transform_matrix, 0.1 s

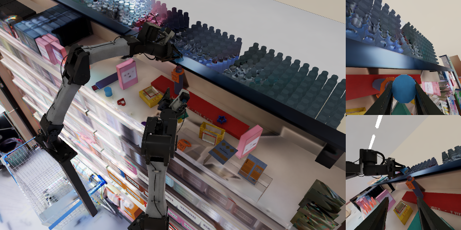R 443 -6 218, 83 53 18, 54 -67 -51, 58. L 622 121 241, 73 -47 -50, -5 -76 65, 38. Camera -190 -532 1023, 50 42 -75, 64 -77 0
right matrix: 0.149 0.539 0.829 0.443 -0.518 -0.672 0.530 -0.006 0.843 -0.508 0.179 0.218; gripper: 0.058
left matrix: 0.684 -0.047 0.728 0.622 0.449 -0.759 -0.471 0.121 0.574 0.650 -0.498 0.241; gripper: 0.038

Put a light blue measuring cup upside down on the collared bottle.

right matrix: 0.149 0.538 0.829 0.443 -0.517 -0.672 0.530 -0.006 0.843 -0.508 0.178 0.218
left matrix: 0.666 -0.031 0.745 0.622 0.450 -0.780 -0.435 0.132 0.594 0.625 -0.506 0.230; gripper: 0.033
